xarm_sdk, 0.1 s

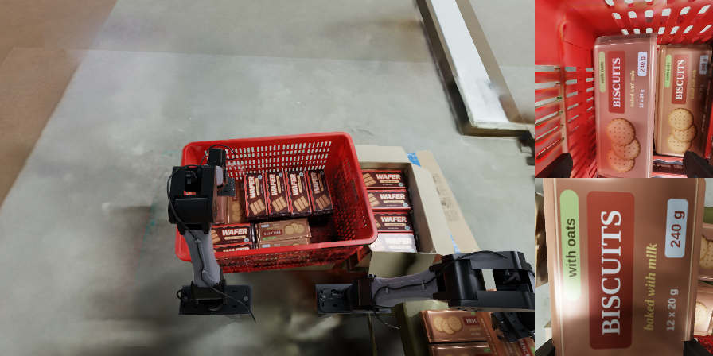R -91 -568 631, -27 -2 -96, -15 99 2, 72. L 388 244 494, 27 21 -94, 10 -98 -19, 91. Camera -104 46 1480, 48 0 -88, -1 -100 0
right.set_servo_cartesian([-91.4, -568.3, 630.7, 179.1, -15.8, -171.3])
right.set_gripper_position(666)
left.set_servo_cartesian([387.7, 244.1, 494.5, -168.4, -16.7, 2.3])
left.set_gripper_position(840)

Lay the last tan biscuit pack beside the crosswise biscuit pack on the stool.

right.set_servo_cartesian([-111.5, -565.4, 631.4, 179.6, -19.5, -177.2])
right.set_gripper_position(620)
left.set_servo_cartesian([393.1, 253.4, 476.6, -166.7, -18.4, 1.3])
left.set_gripper_position(850)
